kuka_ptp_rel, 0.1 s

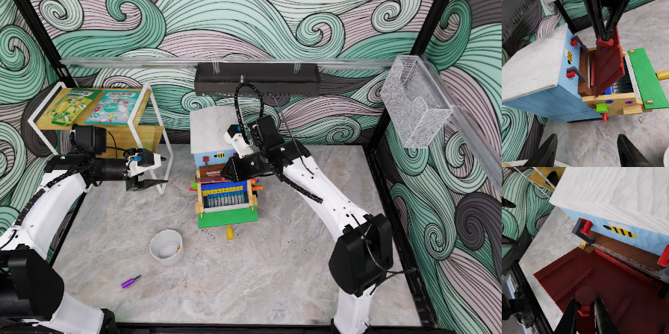R joints 30 106 102 -45 -30 10, 377 9 268, 26 72 -65, 59 -65 -48, 17. L joints 3 89 81 -46 53 79, 372 182 284, 39 -79 -48, -87 -14 -47, 58. Camera -124 -68 885, 65 1 -76, 1 -100 0

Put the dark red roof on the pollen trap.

R: PTP_REL {A1 -0.05, A2 0.33, A3 0.46, A4 -0.14, A5 -0.04, A6 -0.05}
R: GRIP(0.0)
L: GRIP(58.2)
